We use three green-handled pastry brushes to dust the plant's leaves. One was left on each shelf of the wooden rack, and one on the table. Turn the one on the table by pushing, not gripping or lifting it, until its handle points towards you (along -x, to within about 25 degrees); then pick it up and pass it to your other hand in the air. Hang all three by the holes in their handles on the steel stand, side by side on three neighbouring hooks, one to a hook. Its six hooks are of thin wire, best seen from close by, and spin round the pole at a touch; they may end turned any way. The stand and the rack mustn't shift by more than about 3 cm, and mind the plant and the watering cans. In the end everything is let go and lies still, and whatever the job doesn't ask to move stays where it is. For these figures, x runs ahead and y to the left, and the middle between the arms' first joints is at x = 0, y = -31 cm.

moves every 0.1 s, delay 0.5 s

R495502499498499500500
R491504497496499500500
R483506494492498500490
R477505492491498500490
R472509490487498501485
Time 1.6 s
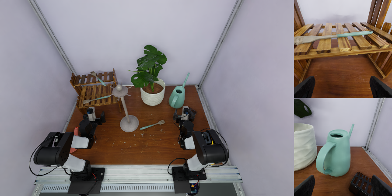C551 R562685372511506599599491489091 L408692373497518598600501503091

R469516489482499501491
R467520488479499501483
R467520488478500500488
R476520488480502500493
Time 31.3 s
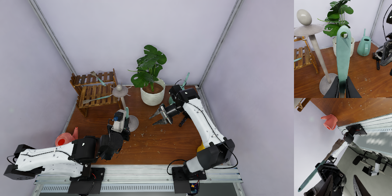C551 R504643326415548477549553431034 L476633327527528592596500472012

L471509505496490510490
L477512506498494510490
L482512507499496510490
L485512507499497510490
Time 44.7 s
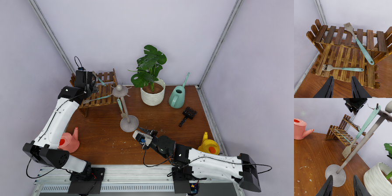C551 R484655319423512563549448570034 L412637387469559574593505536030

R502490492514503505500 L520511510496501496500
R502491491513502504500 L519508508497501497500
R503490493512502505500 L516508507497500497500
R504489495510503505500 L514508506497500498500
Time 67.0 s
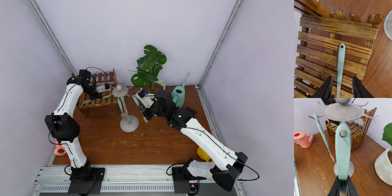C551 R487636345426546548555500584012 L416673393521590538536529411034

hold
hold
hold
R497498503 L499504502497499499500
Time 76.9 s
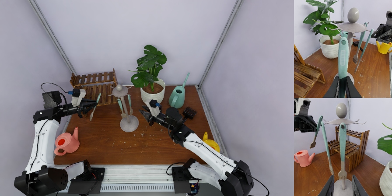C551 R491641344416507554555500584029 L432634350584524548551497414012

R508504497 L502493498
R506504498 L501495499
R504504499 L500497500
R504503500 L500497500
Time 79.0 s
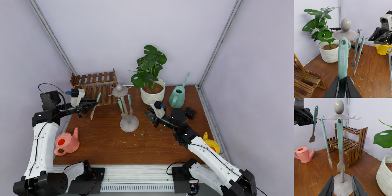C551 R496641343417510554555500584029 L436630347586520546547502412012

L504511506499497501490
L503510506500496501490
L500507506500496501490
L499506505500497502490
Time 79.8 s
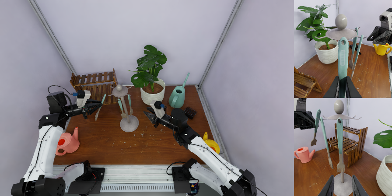C551 R496641343417510554555500584029 L440633348587520546547501412012

L498505502
L499503501
hold
hold
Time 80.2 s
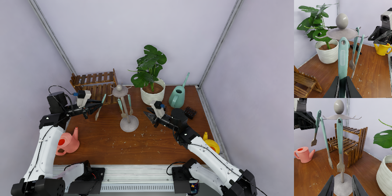C551 R496641343417510554555500584029 L440633349586521546547501412012

hold
hold
hold
hold
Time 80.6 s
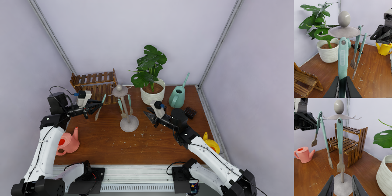C551 R496641343417510554555500584029 L440634349585521548549502413012

L502500499
L503501499
L503501500
L502501501
L502501502
L501501502
hold
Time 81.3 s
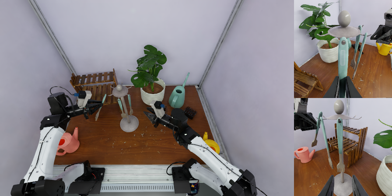C551 R496641343417510554555500584029 L440634349585521548549501413012

hold
hold
hold
L500501501
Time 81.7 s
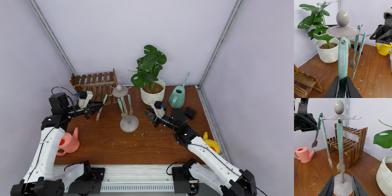C551 R496641343417509554555500584029 L441635349585521548549501413012

L501502501
L502502502
L502502502
L502501502
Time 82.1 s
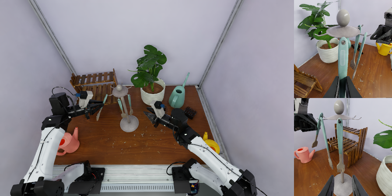C551 R496641343417509554555500584029 L441635349585521548549501413012

L502502502
L503503503
L504503503
L504503503
L505503504
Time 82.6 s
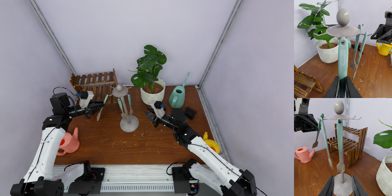C551 R496641343417509554555500584029 L442635350585521548549501413012

L503502504
L501500503
L499500502
hold
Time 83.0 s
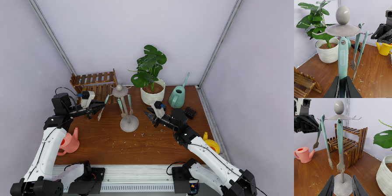C551 R496641343417509554555500584029 L443637350585521548549501413012

hold
L501501502501500499490
L502501502501499497490
L503501502502499494490
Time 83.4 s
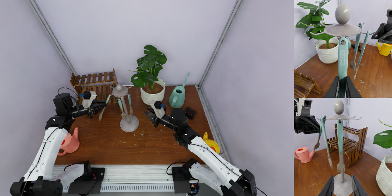C551 R496641343417509554555500584029 L444637350585521548549501413012

L504501502502499493490
L505501503502499491490
L505501504502499489490
L506501504502498488490
L506501504502498488490
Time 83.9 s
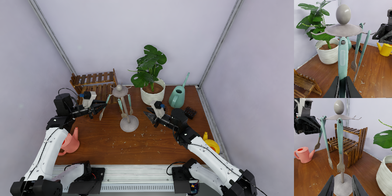C551 R496641343417509554555500584029 L445637351585518549549502413012

L506500505501498487490
L505500505501497487490
L505500506502497486490
L505500506502497486490
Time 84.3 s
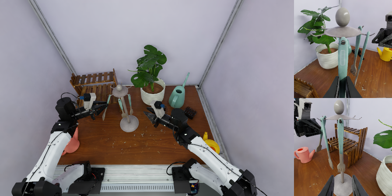C551 R496641343417509554555500584029 L447638351586507550550501413012

L505499507503497485490
L505499507503497484490
L504499506503496485490
L503499506502496486490
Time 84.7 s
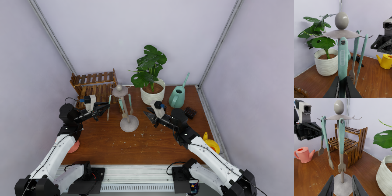C551 R496641343417509554555500584029 L449639351586494551551498414012

L500499505501497491490
L498499505500497494490
L497499504499498497519
L497499504499498498519
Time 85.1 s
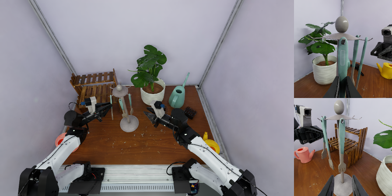C551 R496641343417509554555500584029 L451639352584482551551495414012

L498499504499498499516
L498500505
L498500504
L499501503
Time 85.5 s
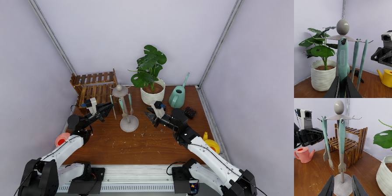C551 R496641343417509554555500584029 L452639352582475552552492415022

L499501503
L500501502
L495501499498500502500
L490499495498500503500
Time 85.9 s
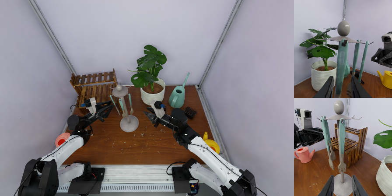C551 R496641343417509554555500584029 L451638353581475553553492415030

L482497489497501506500
L478495484496502508500
L480494482494504511500
L484495483492506512500
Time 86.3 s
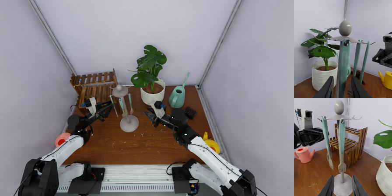C551 R496641343417509554555500584029 L451639353581476554553490416030

L488497485491507513500
L490501487489507513500
L492503487489506513500
L493504487489506512500
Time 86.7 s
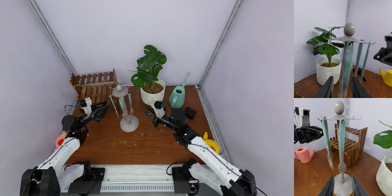C551 R496641343417509554555500584029 L443637351580481557556491418030

L494505486490505511500
L495506486491505509500
L496507487491505507500
L496507489492505506500
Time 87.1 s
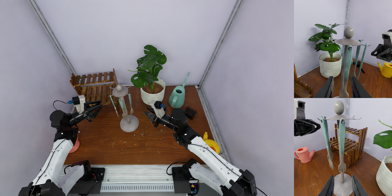C551 R496641343417509554555500584029 L438633349582494557556493418030

L499506490494505504500
L501505490497505502500
L503504490499505501500
L503500491500504500500
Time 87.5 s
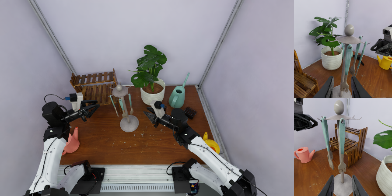C551 R496641343417509554555500584029 L435631347583506556556493418030

L502497492501504500500
L502495493502503499500
L502495494502503499500
L502497496
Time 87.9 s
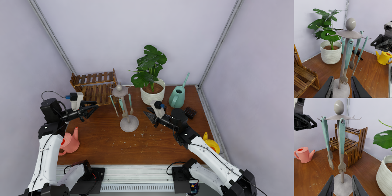C551 R496641343417509554555500584029 L434633346583513554556490418030

L501497497
L500498499
hold
hold
